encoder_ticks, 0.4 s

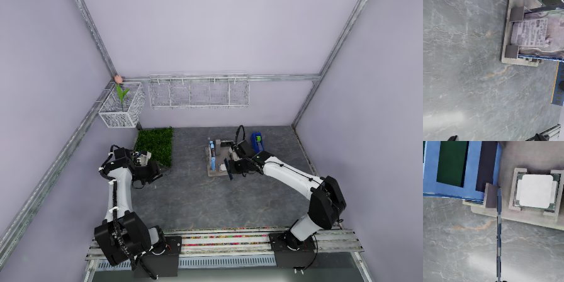R joints 37 94 73 -38 -9 31, 313 -34 138, 31 43 -85, 21 -90 -38, 3. L joints 23 76 65 -68 45 -3, 272 290 199, 41 -60 -69, 20 -67 71, 51. Camera -110 73 889, 63 -2 -77, -3 -100 0
2472,3123,2876,1620,1944,2402,3,2312,2910,2790,1272,2566,2009,51

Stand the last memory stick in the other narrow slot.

2418,3203,2969,1531,2032,2341,0,2318,2912,2792,1216,2592,2053,52
